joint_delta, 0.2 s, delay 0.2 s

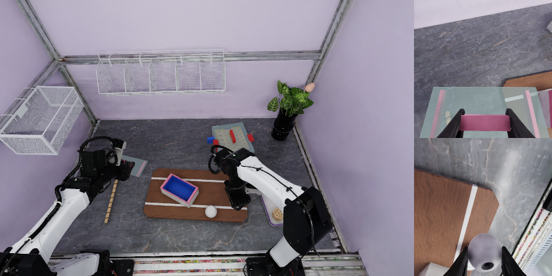R joints 32 91 71 -80 -1 108, 198 -174 104, -16 -5 -99, -96 -23 17, 37. L joints -3 67 47 -19 9 8, 349 254 168, 74 -20 -64, -27 -96 -1, 46. Camera -118 -63 881, 64 -1 -77, -2 -100 -1

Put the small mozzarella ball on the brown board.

R481513422593482520463 L500500500500500500455
